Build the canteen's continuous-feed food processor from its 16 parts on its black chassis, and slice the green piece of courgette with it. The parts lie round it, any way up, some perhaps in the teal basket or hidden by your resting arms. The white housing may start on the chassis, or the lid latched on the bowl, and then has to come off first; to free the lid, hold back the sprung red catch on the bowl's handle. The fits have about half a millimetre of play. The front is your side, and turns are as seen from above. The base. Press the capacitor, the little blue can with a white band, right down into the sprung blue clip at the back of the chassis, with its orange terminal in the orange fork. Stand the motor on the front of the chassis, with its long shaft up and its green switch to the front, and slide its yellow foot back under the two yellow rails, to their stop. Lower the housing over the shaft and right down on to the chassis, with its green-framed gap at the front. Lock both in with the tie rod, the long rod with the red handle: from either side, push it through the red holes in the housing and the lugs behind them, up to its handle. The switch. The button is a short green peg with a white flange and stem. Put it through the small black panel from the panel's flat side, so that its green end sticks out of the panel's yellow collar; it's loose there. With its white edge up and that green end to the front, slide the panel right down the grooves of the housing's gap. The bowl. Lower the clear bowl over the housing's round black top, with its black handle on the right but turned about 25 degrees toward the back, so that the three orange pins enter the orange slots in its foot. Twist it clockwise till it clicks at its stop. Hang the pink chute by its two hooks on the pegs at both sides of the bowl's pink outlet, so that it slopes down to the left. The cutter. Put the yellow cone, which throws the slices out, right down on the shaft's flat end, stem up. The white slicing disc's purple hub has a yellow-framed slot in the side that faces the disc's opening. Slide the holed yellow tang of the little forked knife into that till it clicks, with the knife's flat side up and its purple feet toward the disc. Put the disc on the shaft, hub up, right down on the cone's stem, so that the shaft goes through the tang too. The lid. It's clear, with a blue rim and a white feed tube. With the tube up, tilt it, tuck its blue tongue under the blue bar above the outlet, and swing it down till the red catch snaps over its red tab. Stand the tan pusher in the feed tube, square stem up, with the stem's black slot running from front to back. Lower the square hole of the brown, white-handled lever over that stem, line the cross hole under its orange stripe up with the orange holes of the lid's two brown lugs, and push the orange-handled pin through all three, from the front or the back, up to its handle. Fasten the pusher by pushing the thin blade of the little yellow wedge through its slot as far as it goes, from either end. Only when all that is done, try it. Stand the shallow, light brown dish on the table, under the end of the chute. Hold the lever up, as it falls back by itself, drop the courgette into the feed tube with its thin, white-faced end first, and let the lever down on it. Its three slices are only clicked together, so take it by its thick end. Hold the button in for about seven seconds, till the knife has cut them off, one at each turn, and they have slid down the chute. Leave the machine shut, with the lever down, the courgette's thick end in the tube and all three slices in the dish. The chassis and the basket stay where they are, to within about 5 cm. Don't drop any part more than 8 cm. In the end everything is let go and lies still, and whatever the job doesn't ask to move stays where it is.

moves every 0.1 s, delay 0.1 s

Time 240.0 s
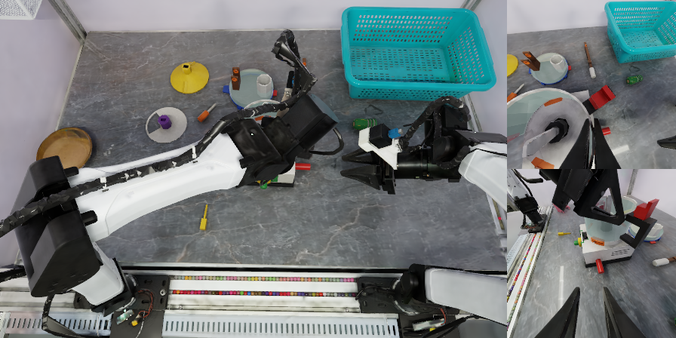C567 R541646314411544515520508598030 L515637335524569568596492474007

L498509491497513503494
L497509490497514503494
L497509489497516503494
L496509488496517503494
L496510490496513503494
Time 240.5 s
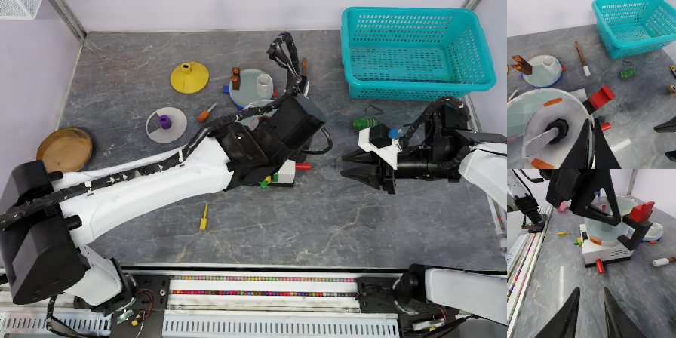C567 R541646314411544515520508598030 L515637333533569565592492462007

L497509492496510503494
L497509494497506503494
L497509494497505503494
L497509494497505503494
L497509494497505503494
L497509494497505503494
L497509494497505503494
L497506494498509502494
L498502493500513501494
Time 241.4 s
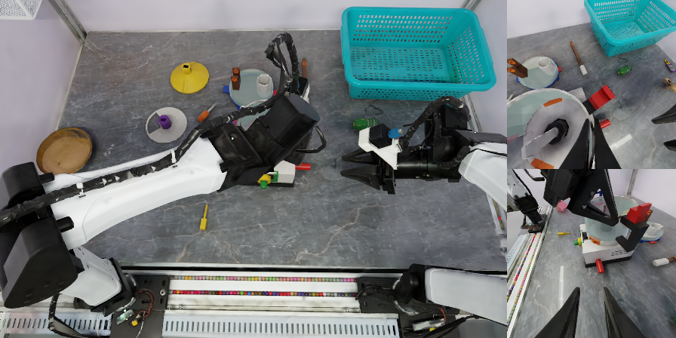C567 R541646314411544515520508598030 L515637332536569563590492457007

L498502491500516501494
L497503491500517501494
L497503491500517501494
L497503491500516501494
L497503492500515501494
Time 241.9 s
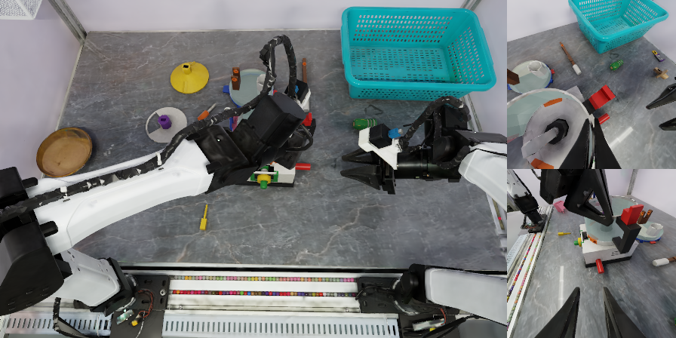C567 R541646314411544515520508598031 L514637330546569557582492443007

L497503493500515501494
L497503494499511501494
L498503495499508501494
L498503496500507502494
L498503496500507502494
